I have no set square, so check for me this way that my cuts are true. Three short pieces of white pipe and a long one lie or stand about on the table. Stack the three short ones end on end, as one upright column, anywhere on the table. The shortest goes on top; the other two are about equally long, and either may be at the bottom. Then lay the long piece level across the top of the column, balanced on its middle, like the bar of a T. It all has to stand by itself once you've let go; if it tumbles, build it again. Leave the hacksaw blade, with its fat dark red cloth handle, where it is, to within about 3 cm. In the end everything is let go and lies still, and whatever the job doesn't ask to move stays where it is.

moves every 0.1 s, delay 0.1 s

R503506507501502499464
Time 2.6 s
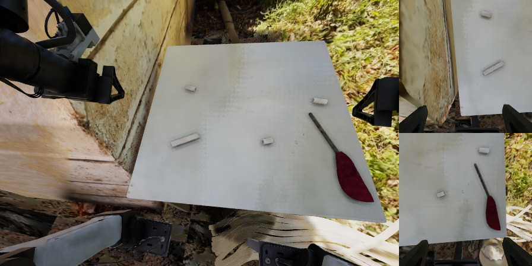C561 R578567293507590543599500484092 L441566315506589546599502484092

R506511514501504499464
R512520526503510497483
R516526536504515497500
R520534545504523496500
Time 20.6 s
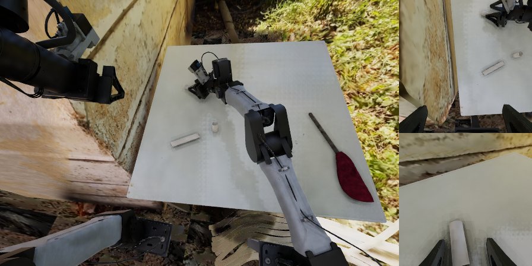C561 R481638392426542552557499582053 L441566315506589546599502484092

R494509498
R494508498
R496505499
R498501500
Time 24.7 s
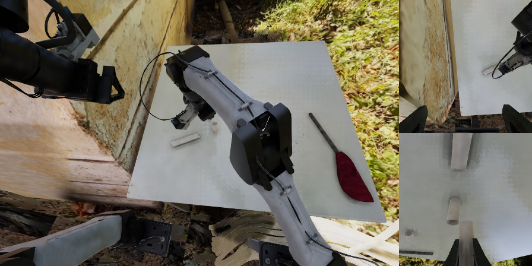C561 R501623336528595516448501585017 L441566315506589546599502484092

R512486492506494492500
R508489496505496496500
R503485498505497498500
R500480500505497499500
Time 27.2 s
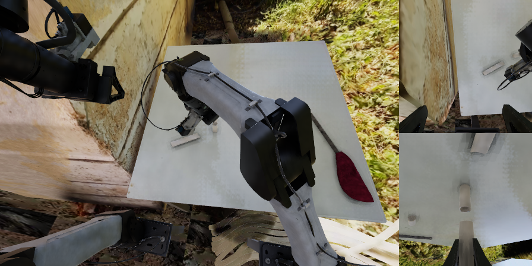C561 R504620333534591525442500582017 L441566315506589546599502484092

R501515496
R502516495498500498500
R501514495
R502513495498500498500
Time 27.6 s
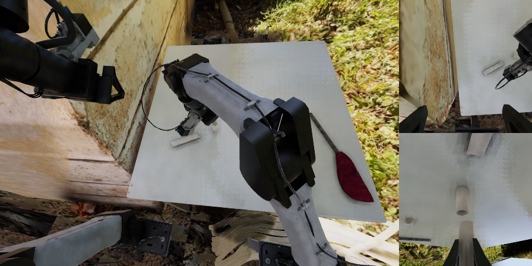C561 R504622334534591525442499582017 L441566315506589546599502484092

R502510495
R502510495
R502509495
R502508496
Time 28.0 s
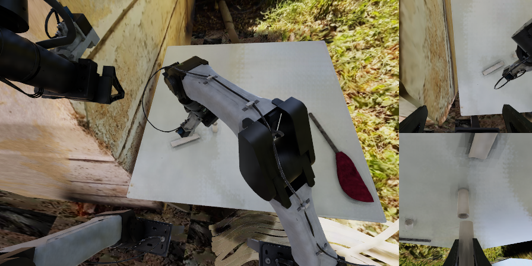C561 R503623334534590525442500581017 L441566315506589546599502484092

R502508496
R502508496
R501505497
R500503498
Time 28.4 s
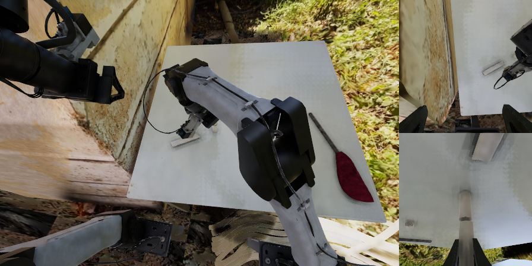C561 R504624333535590524442501581017 L441566315506589546599502484092

hold
hold
hold
hold
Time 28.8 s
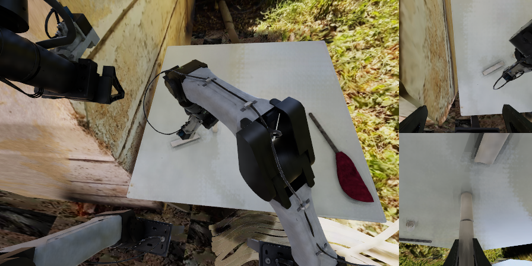C561 R504625333536590524442501581017 L441566315506589546599502484092

hold
R500500500500501500531
R500500500500501500531
R500500500500501500516
hold
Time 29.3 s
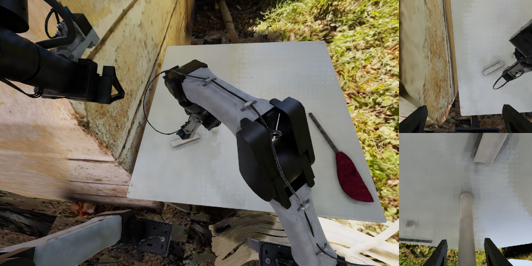C561 R504625333536590524442501582047 L441566315506589546599502484092

hold
hold
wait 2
R497490499
R495481498
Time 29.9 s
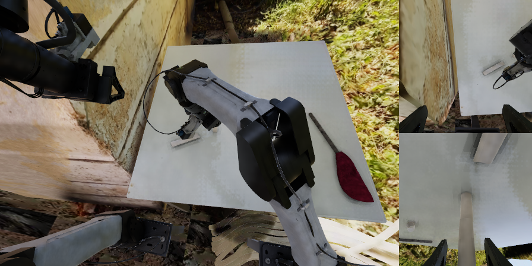C561 R504624332536590524443501582047 L441566315506589546599502484092

R496467495502503502500
R499459491503506504500
R517461485506517509500
R532460482511526514500
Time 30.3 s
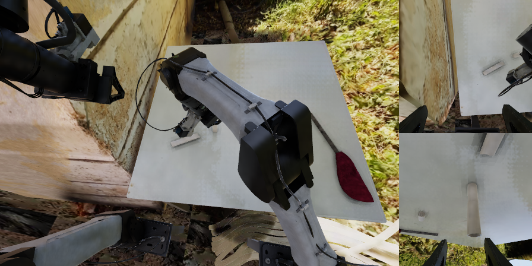C561 R505614329537590522447502585047 L441566315506589546599502484092

R543462475512533518500 L509505500501502499460
R551469477511539520500 L517509501501503499460
R551479477510541520500 L534517500502507497479
R547488477509542521500 L546521498504509496500
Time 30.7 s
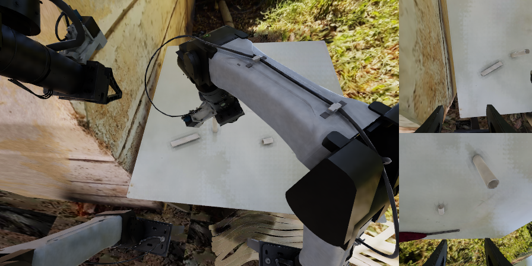C561 R518602322531592524474483595047 L445568316509588546598501479053

R543491477509542522500 L558525496505513493500
R542490477509542522500 L565527495506516492500
R541490478510543523500 L568530495506519491500
R540490478510543523500 L568532494505520490500
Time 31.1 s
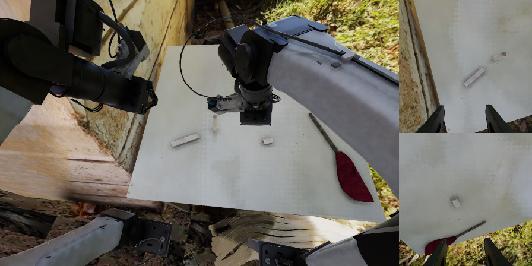C561 R534597316523594525520471593047 L465577318522583551592499461051

R540492478510542523500 L568532493505522489500
R539493478510542523500 L569532492505524489500
R539494478510541523500 L569533491505526489500
R539494479510541523500 L569537490504528490500
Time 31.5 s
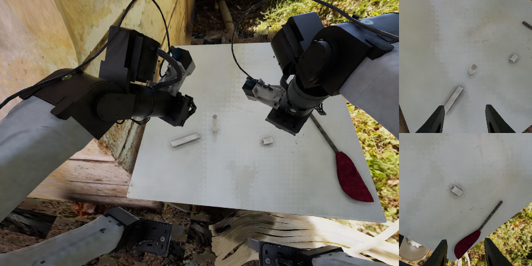C561 R551592309516594530568468566047 L491587319547572552578495437051

R540495478510540523500 L568544490504530492500
R541496478510540523500 L568546488504531493500
R542497478510538523500 L567547487505531493500
R543498478511537523500 L566548486505531493500
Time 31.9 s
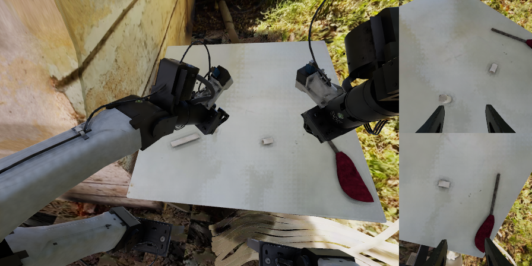C561 R565588302513593535592476531047 L511598321565562544559495420051

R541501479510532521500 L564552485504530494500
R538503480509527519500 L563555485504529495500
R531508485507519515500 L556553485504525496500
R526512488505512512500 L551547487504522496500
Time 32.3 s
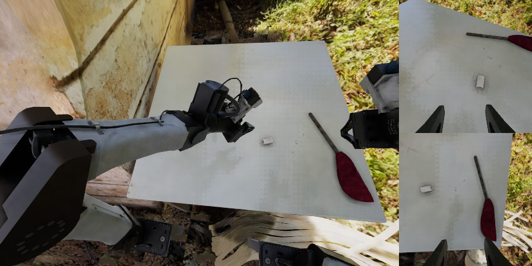C561 R584587294512590541599492489047 L534619320580555526532498405051

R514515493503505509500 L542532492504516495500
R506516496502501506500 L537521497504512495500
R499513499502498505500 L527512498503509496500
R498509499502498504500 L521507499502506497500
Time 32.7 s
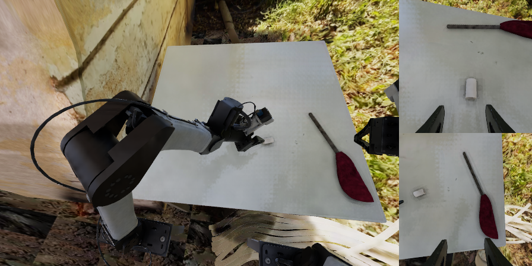C561 R588590292510590541598497482047 L543631318583553518522499403051

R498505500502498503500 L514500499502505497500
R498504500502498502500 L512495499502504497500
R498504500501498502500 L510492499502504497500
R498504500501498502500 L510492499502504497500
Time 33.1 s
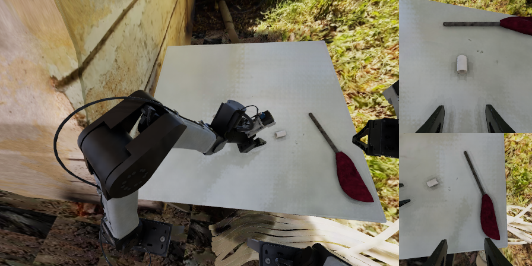C561 R588591292509590542598499482047 L545633318583553517521499402051

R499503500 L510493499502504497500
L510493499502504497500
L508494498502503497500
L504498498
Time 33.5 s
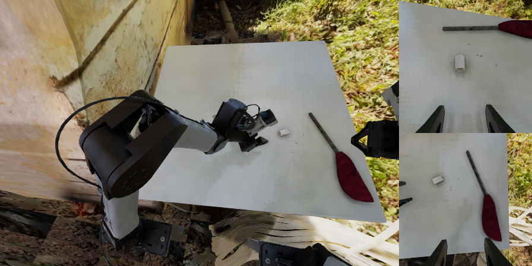C561 R588592292507590543599500484047 L547632319585551517519500402051

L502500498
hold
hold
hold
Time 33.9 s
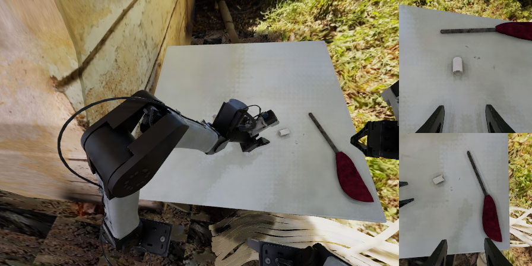C561 R588592292507590543599500484047 L548631318585550516518501402051

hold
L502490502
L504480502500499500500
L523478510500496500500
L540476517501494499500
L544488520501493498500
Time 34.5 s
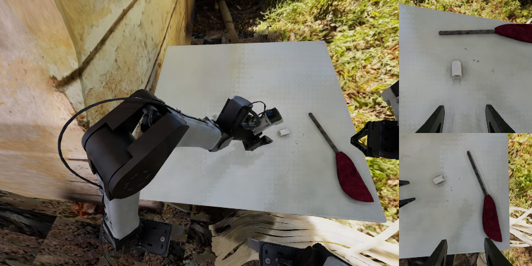C561 R588592292507590543599500484047 L555625320586549515516502401051

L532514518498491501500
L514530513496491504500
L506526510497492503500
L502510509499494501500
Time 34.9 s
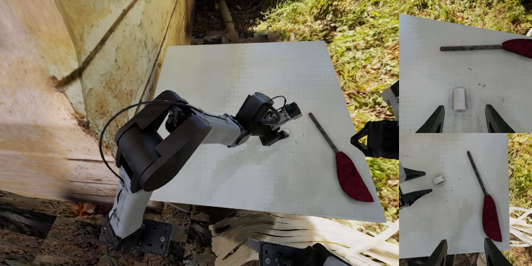C561 R588592292507590543599500484047 L564630322585550517519501402051

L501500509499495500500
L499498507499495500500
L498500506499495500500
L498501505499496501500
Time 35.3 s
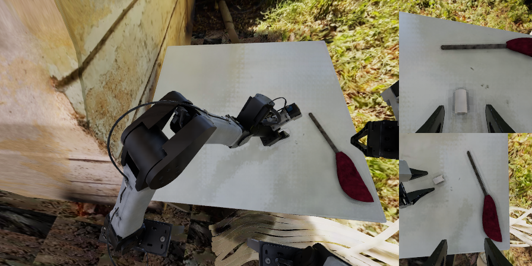C561 R588592292507590543599500484047 L565631323585549519521501402051

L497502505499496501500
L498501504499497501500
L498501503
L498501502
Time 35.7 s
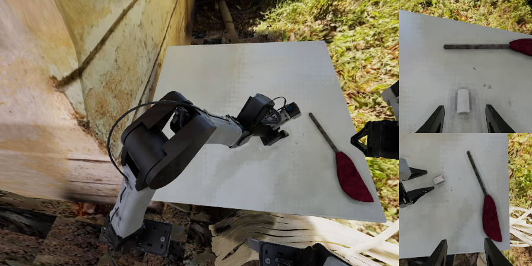C561 R588592292507590543599500484047 L565631324584550521523501403051

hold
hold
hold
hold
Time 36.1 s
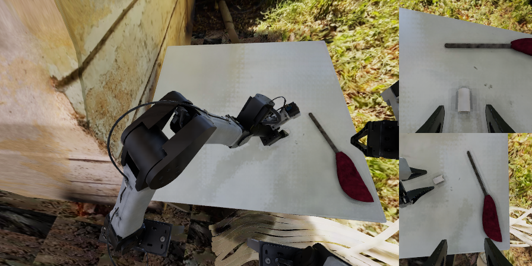C561 R588592292507590543599500484047 L565631324584550521524501403051

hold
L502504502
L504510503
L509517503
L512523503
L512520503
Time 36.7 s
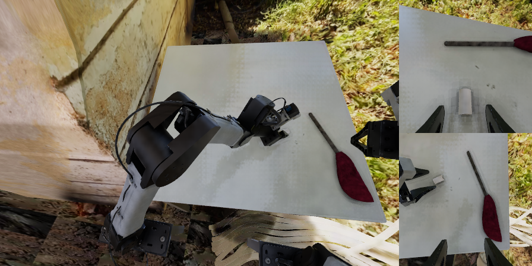C561 R588592292507590543599500484047 L566635325584551521524500403051

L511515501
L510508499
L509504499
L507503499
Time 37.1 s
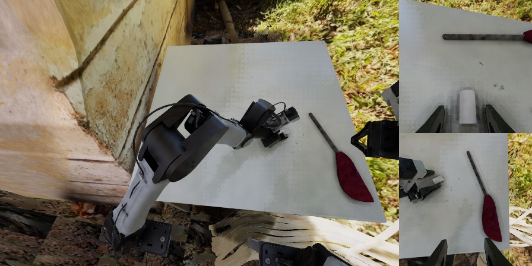C561 R588592292507590543599500484047 L568640326583551521524500403051

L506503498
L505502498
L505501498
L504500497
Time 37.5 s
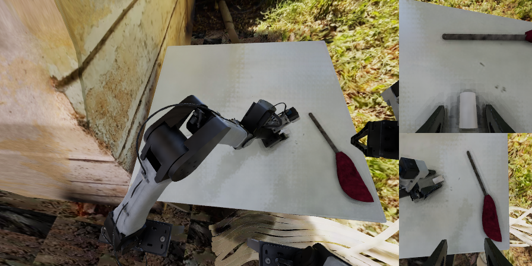C561 R588592292507590543599500484047 L569641327583551521524500403051

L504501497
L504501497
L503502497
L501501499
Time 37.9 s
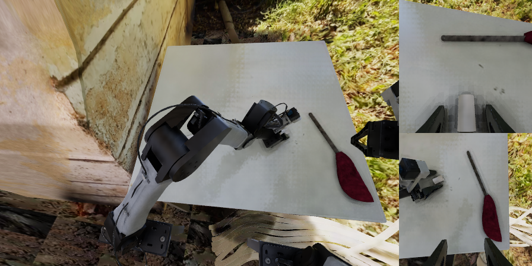C561 R588592292507590543599500484047 L570641326584551521524501403051

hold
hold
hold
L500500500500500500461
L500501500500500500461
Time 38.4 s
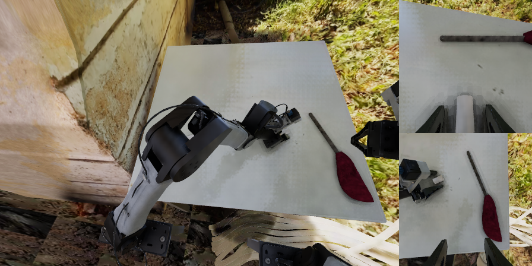C561 R588592292507590543599500484047 L570641326584550521524501403041

L500501500500500500482
L500501500500500500495
L499501500500500500495
L499501500500500500495
L498492500500501501505
L497482500
L489470500503505508500
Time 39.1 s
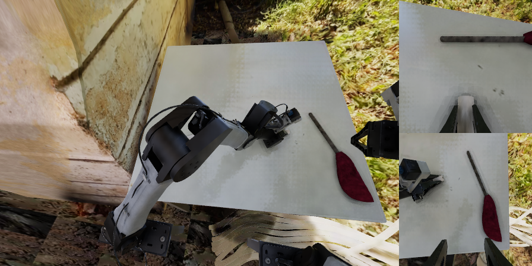C561 R588592292507590543599500484047 L570641326584550521524501403018

L480459501506508514500
L472449503511514519500
L469440510517518520500
L467433516521522521500
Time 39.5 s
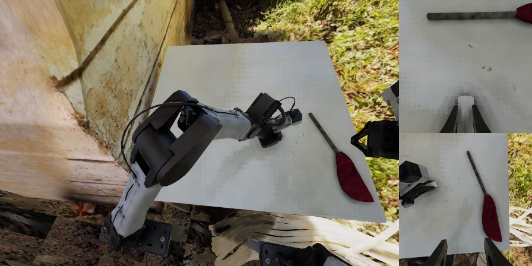C561 R588592292507590543599500484047 L560638322566574509513500401018

L466432518524525522500
L464438518525527524500
L461446517525528527500
L459452518524528529500
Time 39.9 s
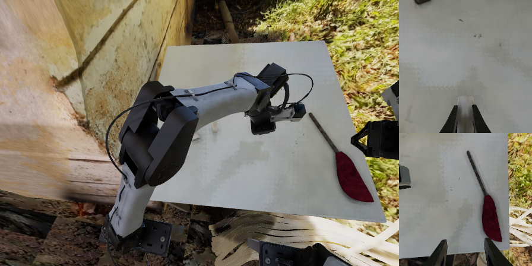C561 R588592292507590543599500484047 L548626323544590505490510401018

L457459520523528531500
L454471519521528534500
L450482517519528537500
L446486517518527538500
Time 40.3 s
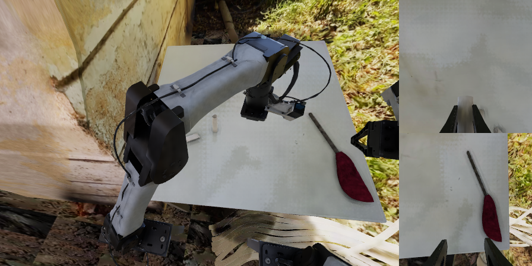C561 R588592292507590543599500484047 L534612326515598514460519410018

L445483516518527538500
L446482514516524535500
L445482512514522533500
L447486507510517527500
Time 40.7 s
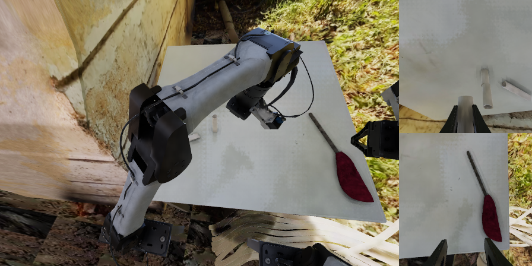C561 R588592292507590543599500484047 L519611331484595528435511425018

L452485506509514521500
L465488505507510512500
L474492503504506508500
L481492501502503505500
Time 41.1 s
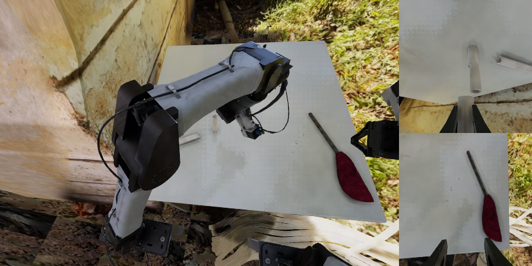C561 R588592292507590543599500484047 L509612332470588537424502435018

L485491500501502503500
L488489499
L488489499
L488488499
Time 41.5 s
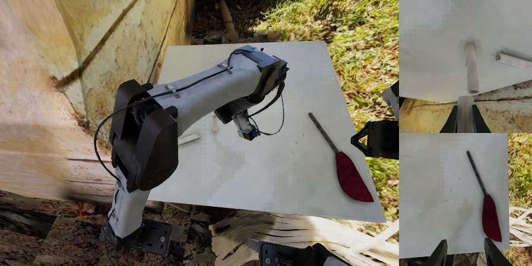C561 R588592292507590543599500484047 L508613332469587538423500436018

L488488499
L491489499
L495493499
L497498499
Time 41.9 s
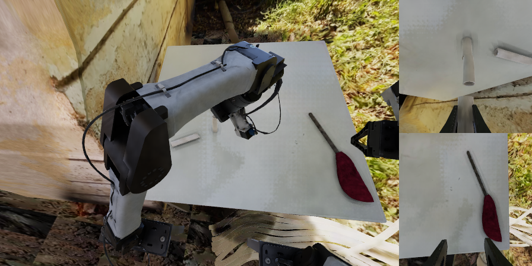C561 R588592292507590543599500484047 L505610332469587539422501437018

L498502499
L499502499
hold
hold
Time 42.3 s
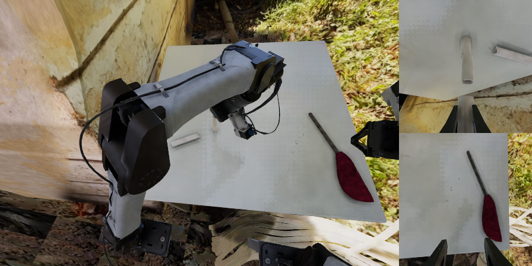C561 R588592292507590543599500484047 L505609332469586539422500437018

hold
L498503501
L496506503
L495507504
L496506504
L498505502
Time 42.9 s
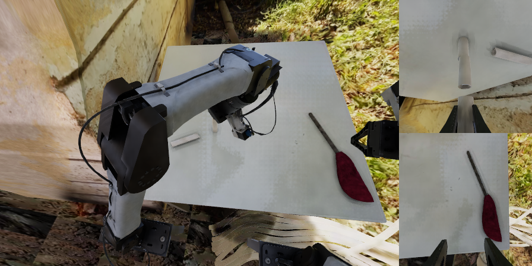C561 R588592292507590543599500484047 L503612333467586538423499437018

L500504501
L501502501
L502501501
L502501501
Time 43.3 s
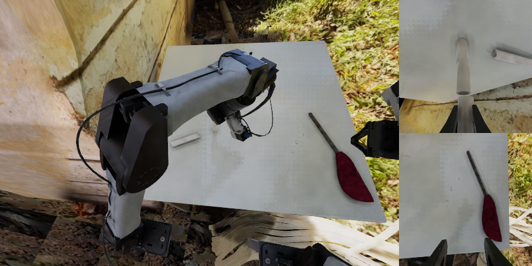C561 R588592292507590543599500484047 L503614333467586538422499437018

L502501501
hold
hold
L502499501
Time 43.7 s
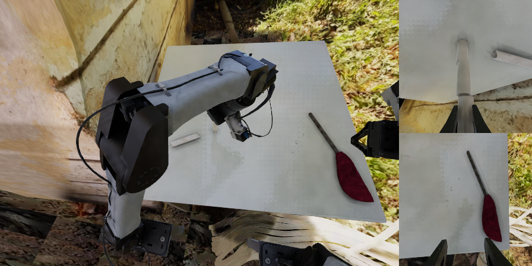C561 R588592292507590543599500484047 L503615333467586538422499437018

L502499501
hold
hold
hold
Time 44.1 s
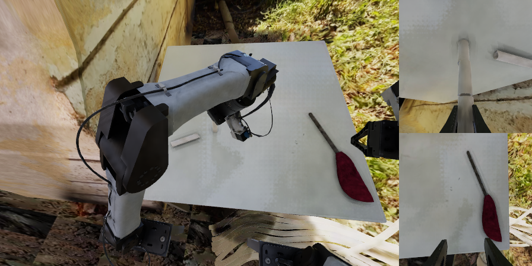C561 R588592292507590543599500484047 L503615333468586539422499437018

L500500500501500499531
L500500500501500499531
L500500499500500500517
hold
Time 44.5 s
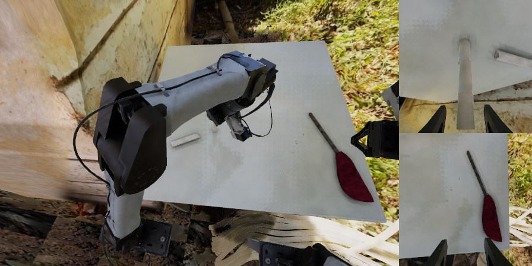C561 R588592292507590543599500484047 L503614333469586539422501437048

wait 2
L502491498
L504482495
L508464492500497496500
L513451491501494491500
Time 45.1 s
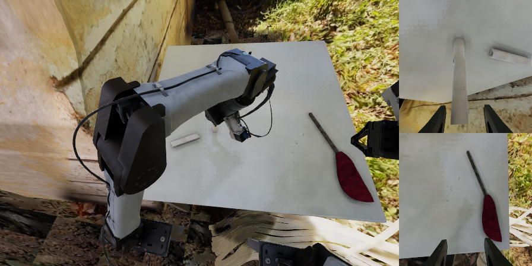C561 R588592292507590543599500484047 L501610331466586537423496437048

L501456487500485481500
L487469483497477473500
L474490481493471468500
L465508484490467467500
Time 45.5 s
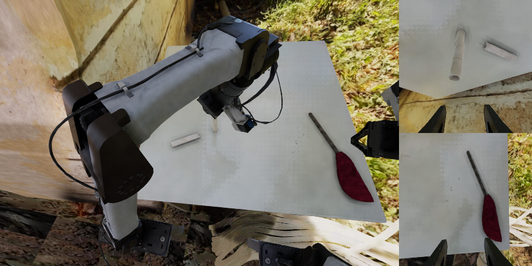C561 R588592292507590543599500484047 L499598328476591534432509427048

L470526485487467466500
L476534484485468466500
L481536484484468465500
L484535484485469464500
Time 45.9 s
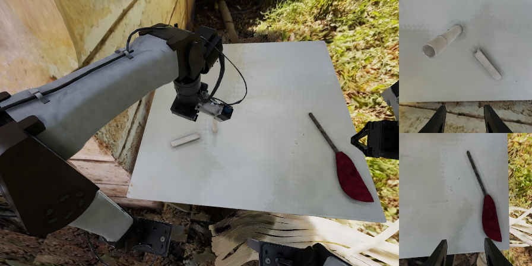C561 R588592292507590543599500484047 L484604326497597523466521408048

L487536486486469463500
L490538486485469462500
L494539487485472465500
L498538487486476468500
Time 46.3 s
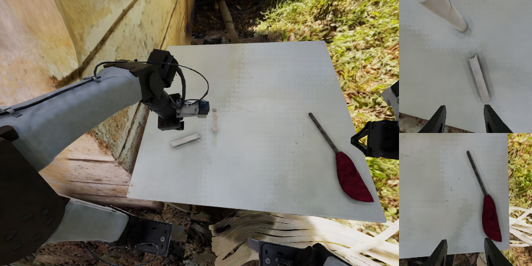C561 R588592292507590543599500484047 L475617325523595520506519402048

L505533489488482473500
L508529490490485477500
L510522493492491484500
L510520492492495489500
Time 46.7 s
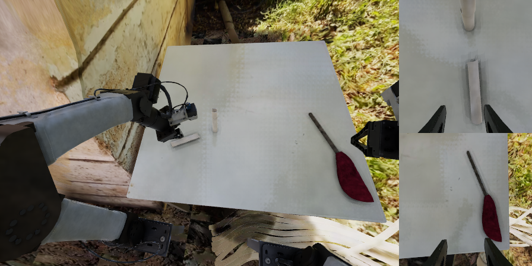C561 R588592292507590543599500484047 L473628324540589521528510405048

L509515494493497492500
L507513493493498494500
L505510493493499495500
L505509495494499496500
